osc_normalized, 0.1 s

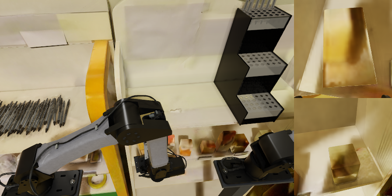R 142 -575 -144, 89 -18 -42, -20 -98 0, 92. L 184 -2 -215, 72 15 -68, 18 -98 -3, 83. Camera -218 19 540, 72 -4 -69, -7 -100 -1

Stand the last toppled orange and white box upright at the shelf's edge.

[0.000, 0.000, 0.000, 0.000, 0.000, 0.000, -1.00, 0.038, 0.001, -0.010, -0.007, -0.020, -0.001, -0.82]
